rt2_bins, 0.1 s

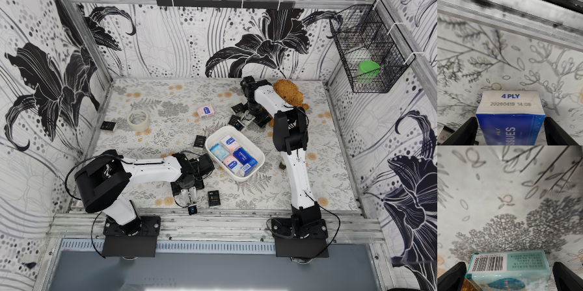R 483 -180 23, 13 -18 -98, 77 64 -2, 90. L 148 111 25, 13 4 -99, -26 97 1, 70. Camera -191 -4 940, 50 0 -86, 1 -100 1

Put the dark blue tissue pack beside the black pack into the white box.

0 128 128 128 128 128 128 0 128 128 128 128 128 128 154
